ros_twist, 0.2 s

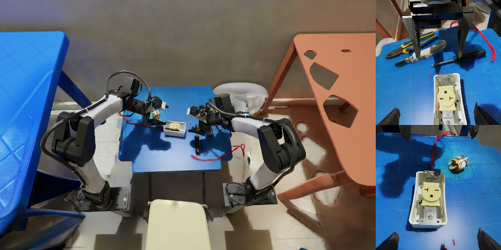R 315 -67 93, 22 82 -53, 97 -17 15, 79. L 330 53 137, -5 -86 -50, -97 17 -19, 75. Camera -159 -20 910, 49 -3 -87, -4 -100 1

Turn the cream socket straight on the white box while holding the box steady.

finished: true
